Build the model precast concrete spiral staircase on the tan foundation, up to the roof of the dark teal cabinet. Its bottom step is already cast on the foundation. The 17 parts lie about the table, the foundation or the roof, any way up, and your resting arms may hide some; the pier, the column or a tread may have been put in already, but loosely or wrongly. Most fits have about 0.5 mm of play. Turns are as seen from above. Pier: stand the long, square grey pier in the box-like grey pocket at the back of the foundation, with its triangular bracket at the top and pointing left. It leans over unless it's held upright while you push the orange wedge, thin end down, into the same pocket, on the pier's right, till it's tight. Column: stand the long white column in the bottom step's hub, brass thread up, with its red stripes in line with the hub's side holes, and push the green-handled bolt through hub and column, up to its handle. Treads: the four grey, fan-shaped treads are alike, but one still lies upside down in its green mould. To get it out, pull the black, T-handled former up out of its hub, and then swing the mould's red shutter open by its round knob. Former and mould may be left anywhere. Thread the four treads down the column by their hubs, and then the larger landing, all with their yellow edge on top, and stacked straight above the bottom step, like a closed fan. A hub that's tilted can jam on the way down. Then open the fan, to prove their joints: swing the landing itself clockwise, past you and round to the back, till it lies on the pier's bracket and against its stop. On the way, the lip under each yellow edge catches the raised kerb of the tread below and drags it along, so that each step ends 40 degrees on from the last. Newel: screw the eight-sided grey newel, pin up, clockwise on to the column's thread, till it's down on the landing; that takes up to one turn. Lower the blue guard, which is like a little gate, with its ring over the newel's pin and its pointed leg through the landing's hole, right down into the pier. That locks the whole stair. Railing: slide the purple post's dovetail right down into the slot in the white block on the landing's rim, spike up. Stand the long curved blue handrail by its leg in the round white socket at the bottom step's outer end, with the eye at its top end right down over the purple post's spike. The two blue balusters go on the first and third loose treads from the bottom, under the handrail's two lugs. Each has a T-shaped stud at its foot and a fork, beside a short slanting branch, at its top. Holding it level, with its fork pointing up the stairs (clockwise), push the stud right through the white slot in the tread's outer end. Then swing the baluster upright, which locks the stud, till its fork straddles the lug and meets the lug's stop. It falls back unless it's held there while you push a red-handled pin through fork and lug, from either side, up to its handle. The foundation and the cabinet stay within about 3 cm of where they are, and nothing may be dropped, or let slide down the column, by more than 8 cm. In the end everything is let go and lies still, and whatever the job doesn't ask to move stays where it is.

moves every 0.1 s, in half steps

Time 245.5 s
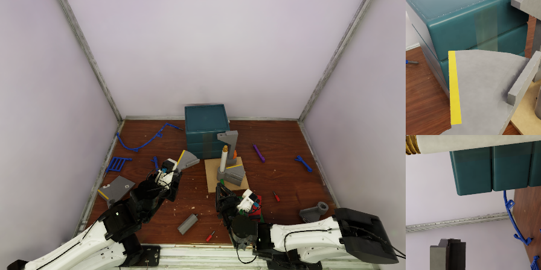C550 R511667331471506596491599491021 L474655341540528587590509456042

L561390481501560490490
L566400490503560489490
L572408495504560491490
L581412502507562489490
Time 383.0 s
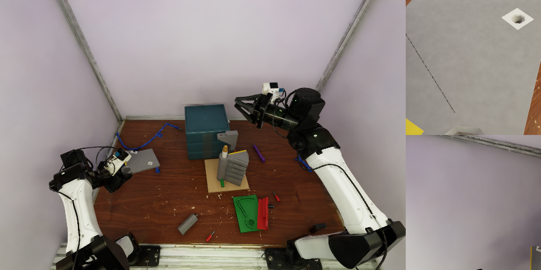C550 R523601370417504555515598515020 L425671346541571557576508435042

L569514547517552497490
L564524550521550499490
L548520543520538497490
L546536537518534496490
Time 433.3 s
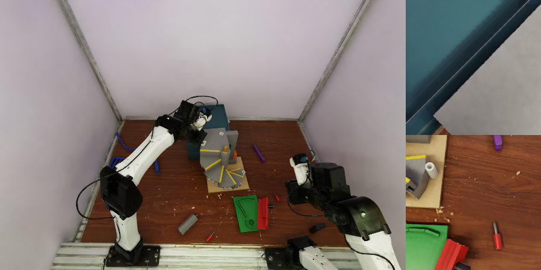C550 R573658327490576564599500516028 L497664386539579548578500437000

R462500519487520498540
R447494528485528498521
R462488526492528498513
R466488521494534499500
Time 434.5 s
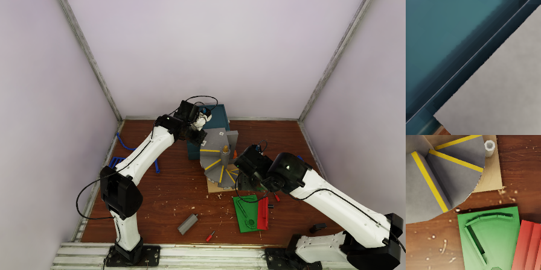C550 R540660330500590544600503495060 L497664386539579548578500437000

R454504482488530507500
R433504475486530511500
R451508481488526507500
R452512475487528510500
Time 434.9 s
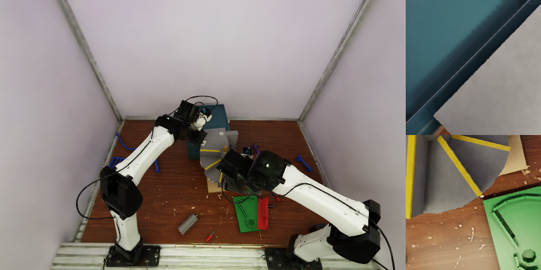C550 R530661328499592539598508484060 L497664386539579548578500437000

R448514469485528514500
R438514463483528515500
R431522460480530517500
R433526459478532518500
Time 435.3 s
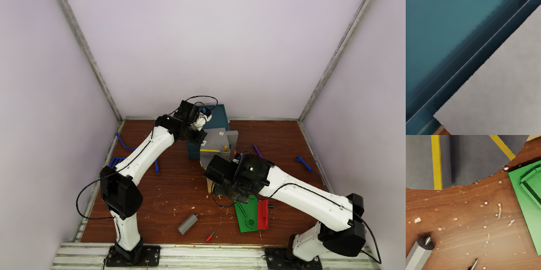C550 R519664322496595532595513472060 L497664386539579548578500437000

R438524461478530518500
R435526460478530521500
R428530460477528524500
R435528463479526520500
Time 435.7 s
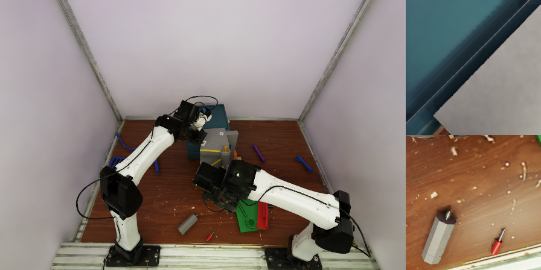C550 R509669315490597522589519459060 L497664386539579548578500437000

R433538464477524519500
R435546463471524518500
R443546469473522514500
R443554469470522512500
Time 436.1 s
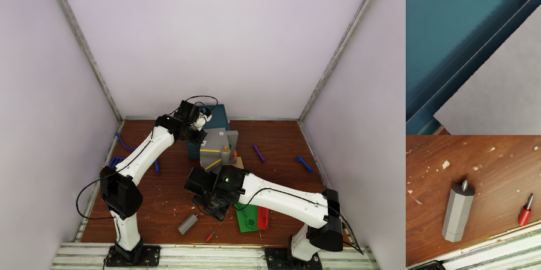C550 R500674310482598512582522447060 L497664386539579548578500437000

R440562471466520514500
R455550476473516510500
R457554484471514506500
R454552491469514507500
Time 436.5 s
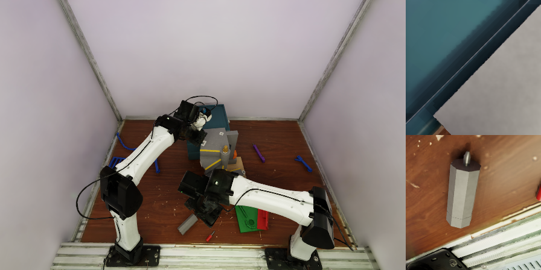C550 R492681306477597500577519439060 L497664386539579548578500437000

R456562497467514504500
R461562501468512501500
R473550502474510500500
R479538504476508499500
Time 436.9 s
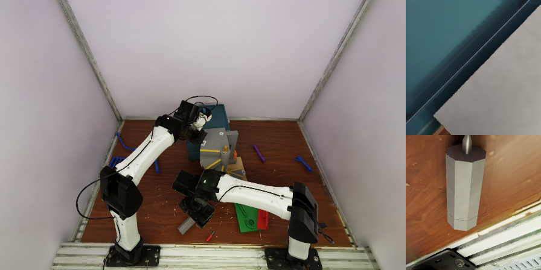C550 R486689306475596488574511433060 L497664386539579548578500437000

R482528504480506498500
R484526508482506497500
R486522508485506498500
R491512508490504499500
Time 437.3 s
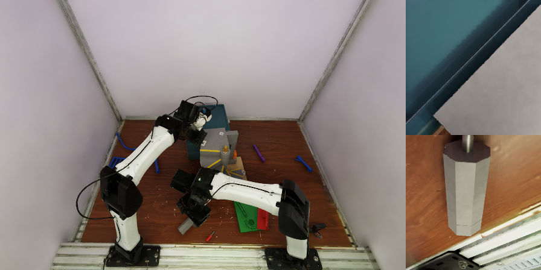C550 R483693306475595482572506431060 L497664386539579548578500437000

R493510507490504499500
R492512510492504498500
R491516512491504496500
R492520514491506496500
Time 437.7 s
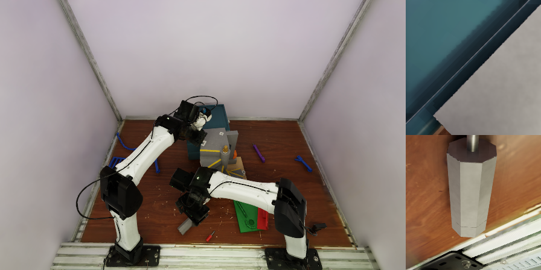C550 R482694307475594479572504430060 L497664386539579548578500437000

R496514512492504495500
R500508507495504496500
R500504504
R502504503
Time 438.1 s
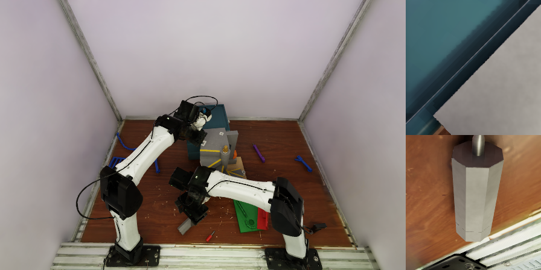C550 R481695308475594478571503430060 L497664386539579548578500437000

R502504503
R502504503
R504506502
R508506502
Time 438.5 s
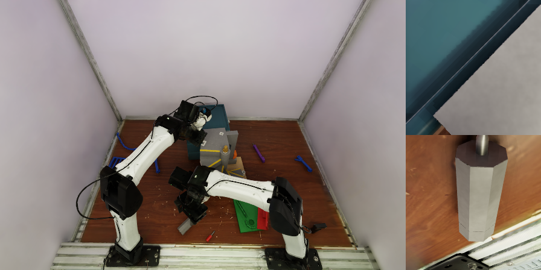C550 R481695308475594478571503429060 L497664386539579548578500437000

R507504500
R504502500
hold
hold
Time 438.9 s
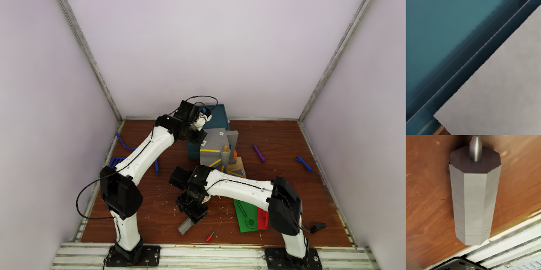C550 R482696309476594477570501429060 L497664386539579548578500437000

hold
R494518506500500504500
R491538512502500508500
R492562514502502508500
R497576511501502506500
R494560506501502506500
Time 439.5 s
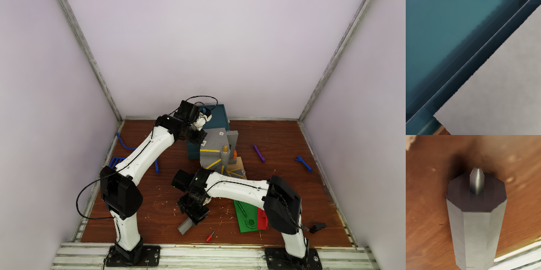C550 R482704309475594477569501428060 L497664386539579548578500437000

R488548500501500506500
R482538494501498506500
R485538491
R491534489
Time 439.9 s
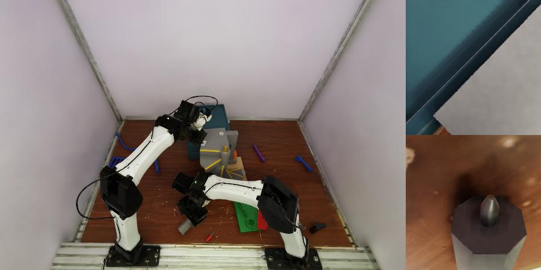C550 R481709310473594477569502427060 L497664386539579548578500437000

R495532489
R494528487500498500500
R495528484
R498524485
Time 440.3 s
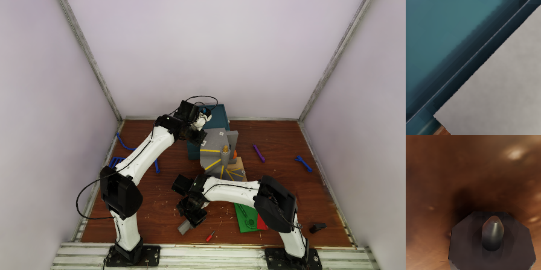C550 R480712310473594477569502427060 L497664386539579548578500437000

R499524484
R501524486501498497500
R499526484
R501522486
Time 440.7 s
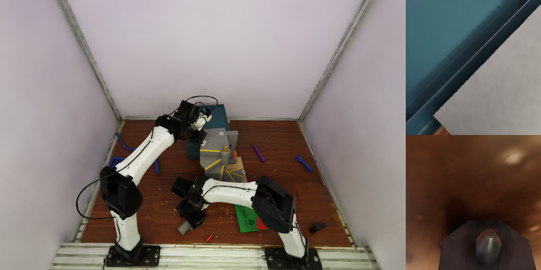C550 R480714308474594477569501427060 L497664386539579548578500437000

R503518489
R504514491
R505512492
R505512492
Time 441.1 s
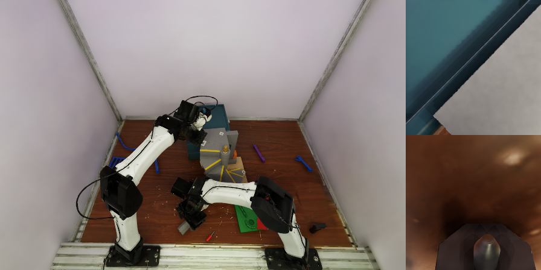C550 R480715308474594477569501427060 L497664386539579548578500437000

R505512492
R503510493
R501504497
hold
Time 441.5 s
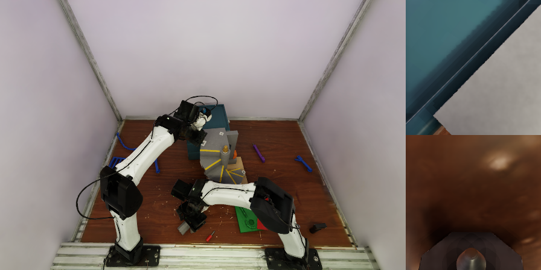C550 R480716307474594476569501428060 L497664386539579548578500437000

hold
hold
hold
R501500502500500500460
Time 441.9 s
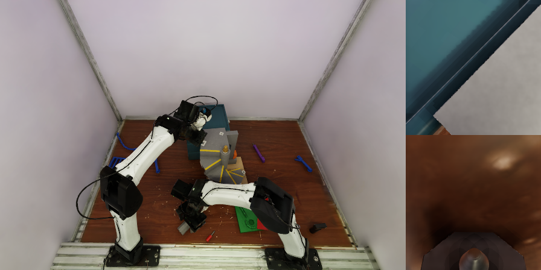C550 R480716307474594477569501428051 L497664386539579548578500437000

R501498502500500500460
R500498500500500500460
R500498500500500500468
R500498500500500500468
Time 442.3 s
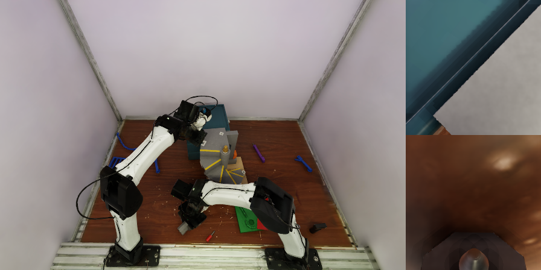C550 R480716307474594477569501428034 L497664386539579548578500437000

R500498500500500500468
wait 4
R512478497499498494490
R522458494498498489490
R525444499503492482490
R518434506511486479490
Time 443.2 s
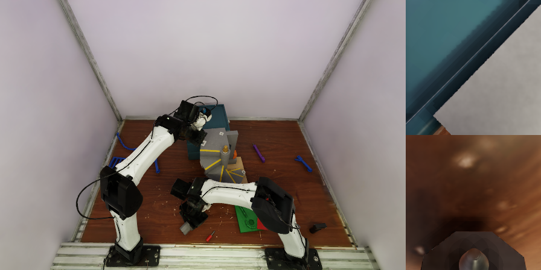C550 R482712307481595477570497428034 L497664386539579548578500437000

R511432510517478478490
R515448509520472471490
R523464511523470465490
R530470514525468464490
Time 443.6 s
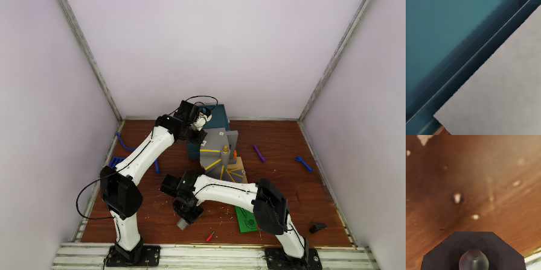C550 R480703309491599486577498436034 L497664386539579548578500437000

R532462518528468466490
R531454523532468471490
R531448528535468474490
R530446531538466474490
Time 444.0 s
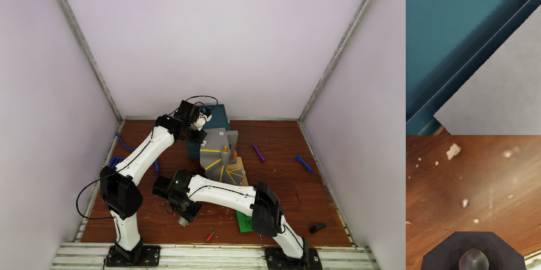C550 R482696312502600501585499447034 L497664386539579548578500437000

R531442535542466477490
R530438541546466479490
R530432545549468484490
R528420549551468487490
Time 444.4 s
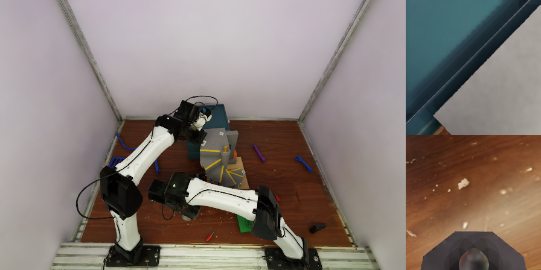C550 R485690316509597521592500461034 L497664386539579548578500437000

R527402552555470494490
R528388553556470499490
R535382556559472501490
R533386562561472500490
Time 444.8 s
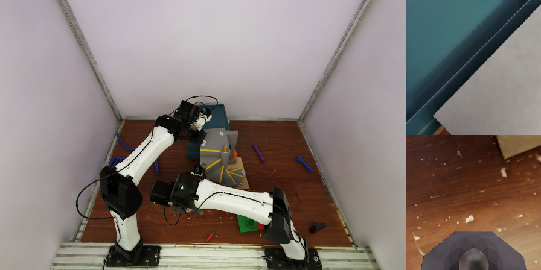C550 R489678322506590543597505475034 L497664386539579548578500437000

R536388570564476501490
R532384574565476502490
R536380579566480504490
R538374585566482504490
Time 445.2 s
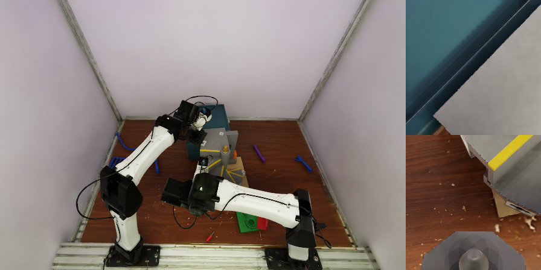C550 R496666330500576565599509490034 L497664386539579548578500437000

R542374587566484504490
R541376590563488503490
R547376596561490500490
R550370601561492500490
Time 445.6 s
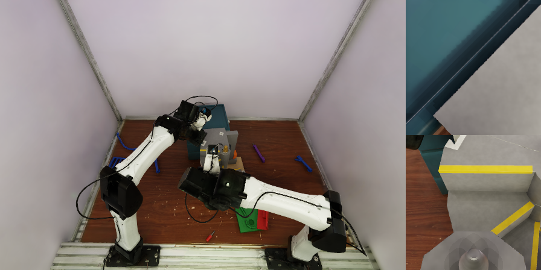C550 R504653342495559581600508500034 L497664386539579548578500437000

R550380596555496497490
R548388590547498497490
R537400576538498498490
R538416570533500496490
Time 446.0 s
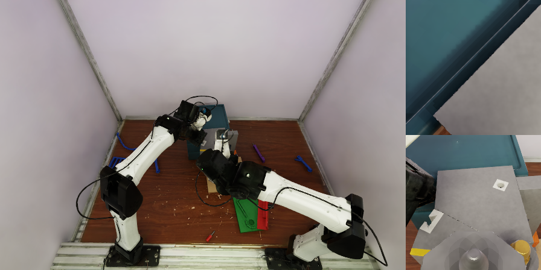C550 R512643355496545589600503504034 L497664386539579548578500437000

R539422563529500498490
R535428556526500500490
R521436539519500505490
R513450529517498508490
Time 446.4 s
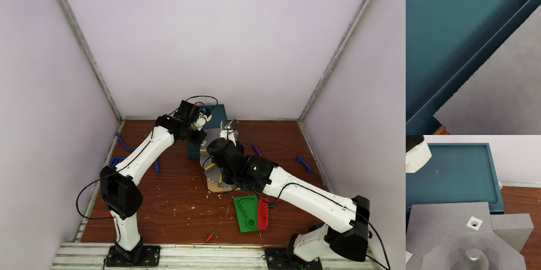C550 R518639362499539592600496502034 L497664386539579548578500437000

R511464526515500509490
R516468526516500511490
R513472520515502512490
R507470512513500513490
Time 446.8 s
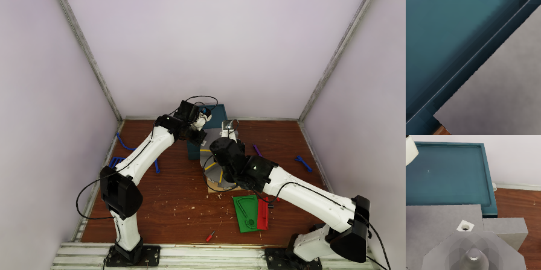C550 R520642365501538592600494502034 L497664386539579548578500437000

R502468508512500516490
R503470505511500514490
R504474507511500514490
R504474507511502514490
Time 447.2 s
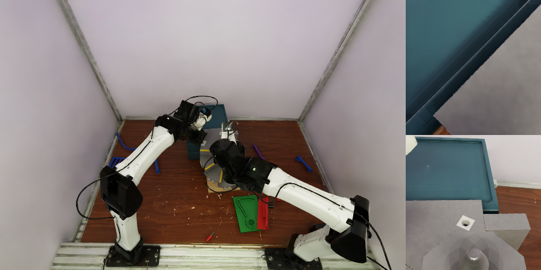C550 R520644365500539592600493502034 L497664386539579548578500437000

R504468507512502516490
R504460507512502516490
R504458507512502516490
R504458507512502516490
R504458507512502516490
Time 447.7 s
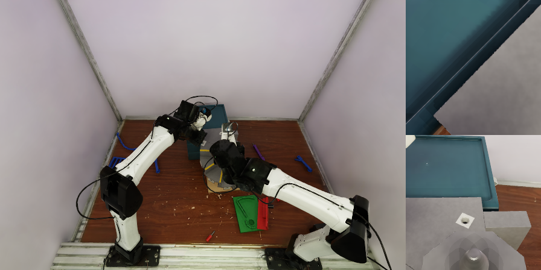C550 R520644365500538592600493502034 L497664386539579548578500437000

R503458505512502516490
R503462505511500514490
R500474504508500509490
R498488504505500504490
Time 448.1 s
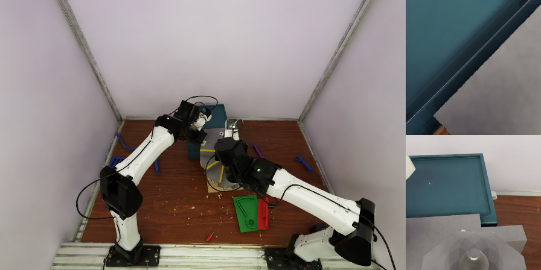C550 R521639366499534594600500501034 L497664386539579548578500437000

R495500503
R497504502
R498506501
R497508499
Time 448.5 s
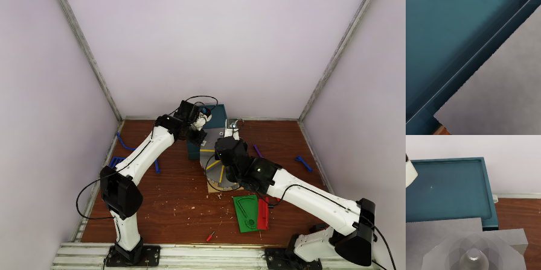C550 R521638366498533594600501502034 L497664386539579548578500437000

R497508499
R498508501
R498506501
R497506499
R498506501
R498506501
R498504501
hold
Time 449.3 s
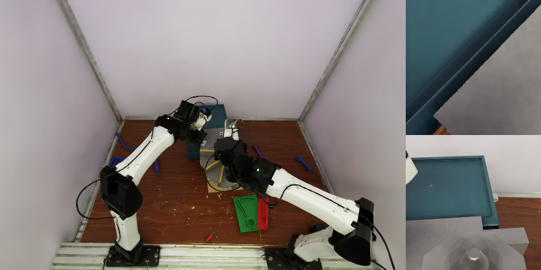C550 R520639366499533594600500502034 L497664386539579548578500437000

hold
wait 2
R501502497501500502490
R500506496
R500516496
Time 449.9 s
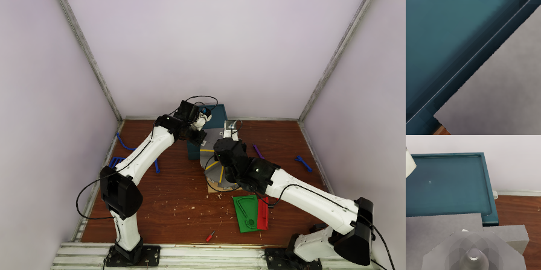C550 R521641366499534594600498502034 L497664386539579548578500437000

R501518497
R501516494504500507490
R501510494504500507490
R501502494504500507490
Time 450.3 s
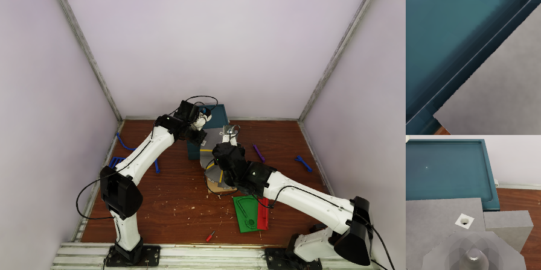C550 R520647366499535594600497502034 L497664386539579548578500437000

R501494494504500507490
R503498493503500505490
R503500493
R502504496
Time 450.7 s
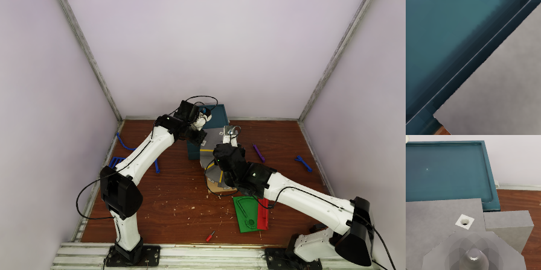C550 R521647366499534594600498502034 L497664386539579548578500437000

R502510496
R502512499
R502514499
R502514499
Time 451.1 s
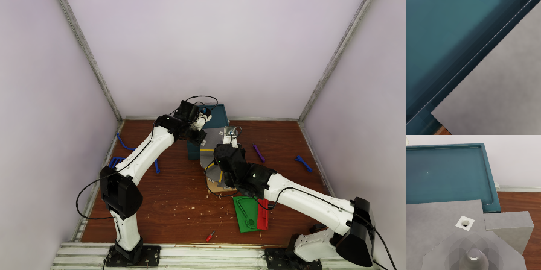C550 R521647366499532595600500501034 L497664386539579548578500437000

R501514497
R501514497
R502514496
R502514496495498496490
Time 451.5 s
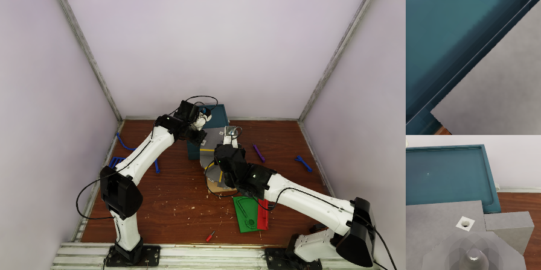C550 R521646366499532595600501501034 L497664386539579548578500437000

R501514497495498496490
R501514497495498496490
R500514496495498496490
R500514496495498496490
R501514497495498496490
R503514498495500496490
R502512496495500496490
R501512497497498495490
R501510497
R511514495497516495490
R521518492496532493490
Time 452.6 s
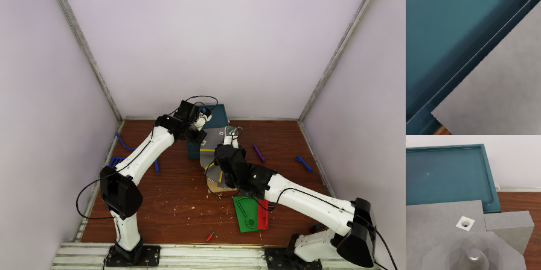C550 R521647366500532595600502499034 L497664386539579548578500437000

R525518492496548493490
R529518489494558490490
R534516486495560489490
R536516482497560488490
